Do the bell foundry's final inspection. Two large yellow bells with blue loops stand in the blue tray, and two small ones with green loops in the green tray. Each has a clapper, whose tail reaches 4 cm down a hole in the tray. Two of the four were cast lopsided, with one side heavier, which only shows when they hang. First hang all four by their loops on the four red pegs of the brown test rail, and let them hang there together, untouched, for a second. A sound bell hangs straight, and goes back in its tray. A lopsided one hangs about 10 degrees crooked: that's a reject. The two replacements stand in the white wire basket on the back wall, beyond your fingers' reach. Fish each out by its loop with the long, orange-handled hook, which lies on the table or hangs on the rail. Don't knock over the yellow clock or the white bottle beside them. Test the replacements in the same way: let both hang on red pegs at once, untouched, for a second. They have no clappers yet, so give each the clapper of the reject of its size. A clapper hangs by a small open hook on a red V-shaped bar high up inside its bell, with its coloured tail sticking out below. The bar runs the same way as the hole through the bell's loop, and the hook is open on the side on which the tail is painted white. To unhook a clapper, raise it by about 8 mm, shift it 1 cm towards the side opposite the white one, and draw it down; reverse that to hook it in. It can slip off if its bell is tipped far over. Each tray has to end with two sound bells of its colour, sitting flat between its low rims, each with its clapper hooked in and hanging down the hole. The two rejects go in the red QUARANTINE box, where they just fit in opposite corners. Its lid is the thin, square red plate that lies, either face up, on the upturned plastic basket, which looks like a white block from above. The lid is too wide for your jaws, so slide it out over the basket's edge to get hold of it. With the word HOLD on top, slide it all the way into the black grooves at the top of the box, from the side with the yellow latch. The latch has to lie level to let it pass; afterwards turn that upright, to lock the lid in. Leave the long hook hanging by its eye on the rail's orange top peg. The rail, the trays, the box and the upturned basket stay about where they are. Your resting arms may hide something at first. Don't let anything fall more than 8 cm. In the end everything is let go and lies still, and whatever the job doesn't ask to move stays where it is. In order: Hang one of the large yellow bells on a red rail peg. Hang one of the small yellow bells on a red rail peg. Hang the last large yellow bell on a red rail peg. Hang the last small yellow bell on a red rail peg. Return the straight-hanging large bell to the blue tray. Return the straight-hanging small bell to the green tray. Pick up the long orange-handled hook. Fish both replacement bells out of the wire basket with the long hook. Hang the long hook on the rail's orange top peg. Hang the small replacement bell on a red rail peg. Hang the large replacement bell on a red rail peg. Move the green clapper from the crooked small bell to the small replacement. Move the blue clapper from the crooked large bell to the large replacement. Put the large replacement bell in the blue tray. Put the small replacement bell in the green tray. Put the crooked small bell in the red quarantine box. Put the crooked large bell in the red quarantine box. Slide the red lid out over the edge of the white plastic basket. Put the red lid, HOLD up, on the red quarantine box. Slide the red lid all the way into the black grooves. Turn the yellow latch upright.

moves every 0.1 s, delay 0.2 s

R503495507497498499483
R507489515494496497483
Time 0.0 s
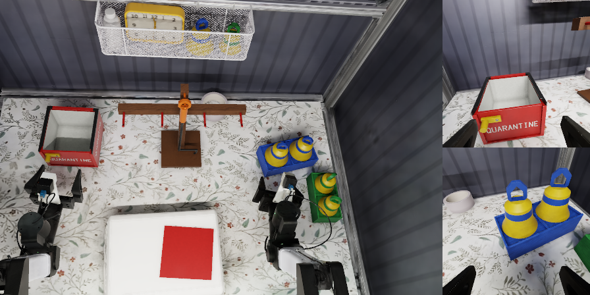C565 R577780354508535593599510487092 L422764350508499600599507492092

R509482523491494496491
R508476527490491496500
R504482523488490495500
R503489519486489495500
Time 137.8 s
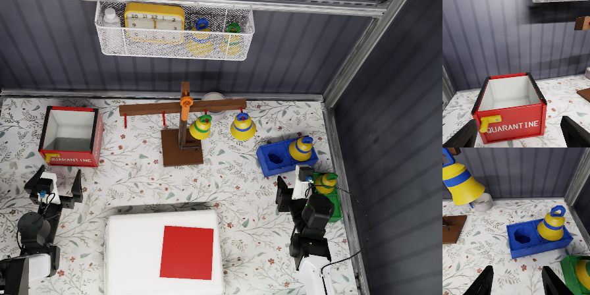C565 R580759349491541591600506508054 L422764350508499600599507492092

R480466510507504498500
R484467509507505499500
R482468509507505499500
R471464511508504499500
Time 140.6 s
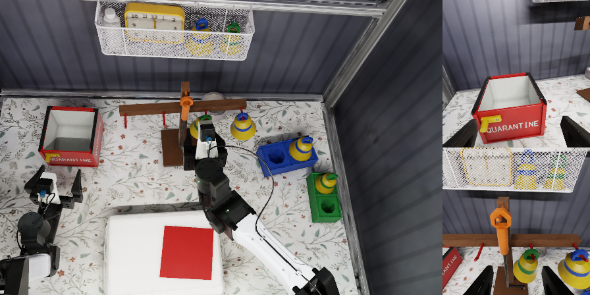C565 R512722365484517597599502515054 L422764350508499600599507492092

R492483503503503499500
R492483502503503499500
R493484501503503499500
R494485501503503499500
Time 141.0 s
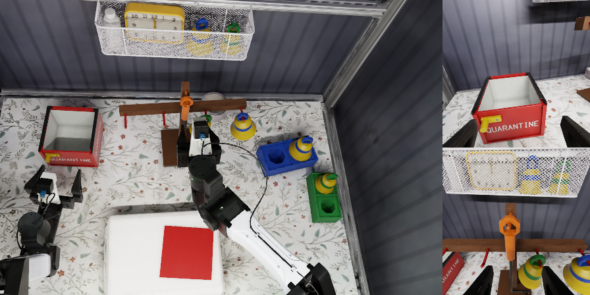C565 R509720366485516598599502515054 L422764350508499600599507492092

R493486501503502499500
R495487501503502499500
R497488500502502499500
R499488500502503499500
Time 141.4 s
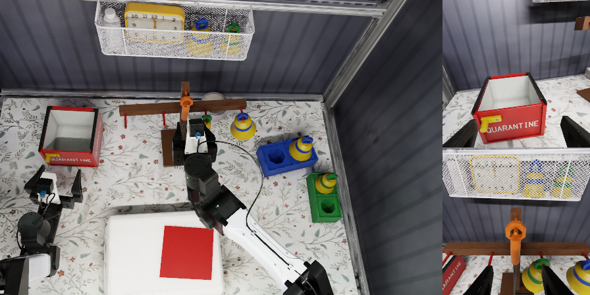C565 R507719367485515598599502515054 L422764350508499600599507492092

R500487499502503499500
R500488499502502500500
R500490499502502500500
R500491499
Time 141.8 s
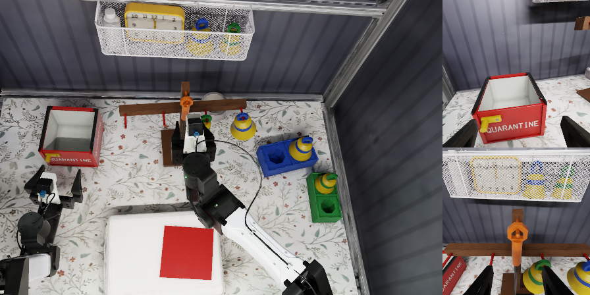C565 R507718367485515598599502515054 L422764350508499600599507492092

R500494500
R500497500
hold
hold
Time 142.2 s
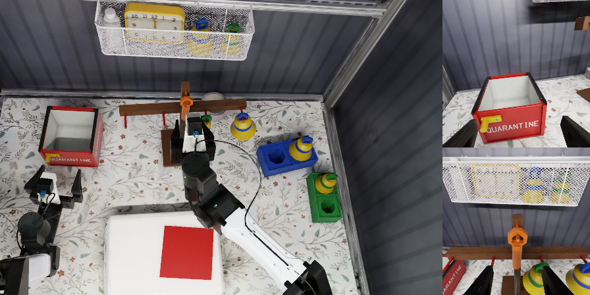C565 R506715366487513598599502513054 L422764350508499600599507492092

hold
hold
R500503513
R500505523
R500505524
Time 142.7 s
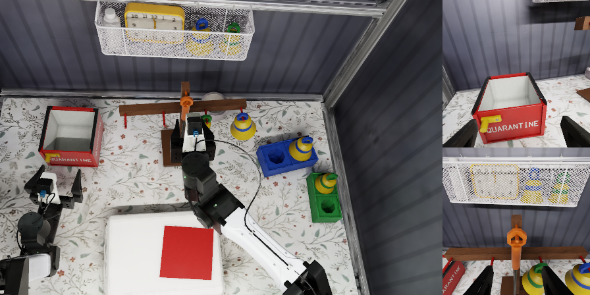C565 R506715367487513598599501513054 L422764350508499600599507492092

R502504524
R500500520
R498496519
R498498516
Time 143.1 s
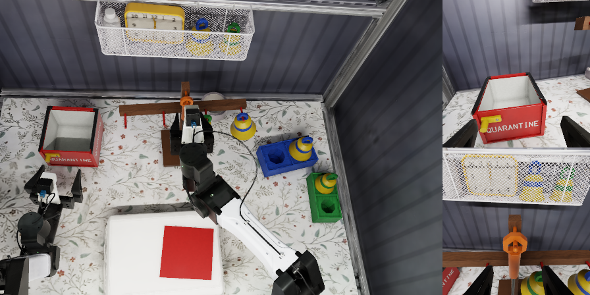C565 R506718374489514598599500511054 L422764350508499600599507492092

R499499514
R499499512
R499498511
R499497511
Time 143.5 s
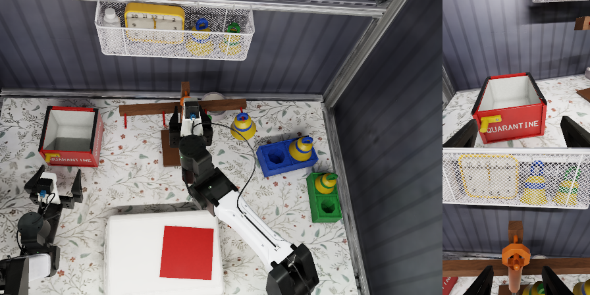C565 R505719379488514598599501512054 L422764350508499600599507492092

R500498511
R500499511
R500500508
R500500505
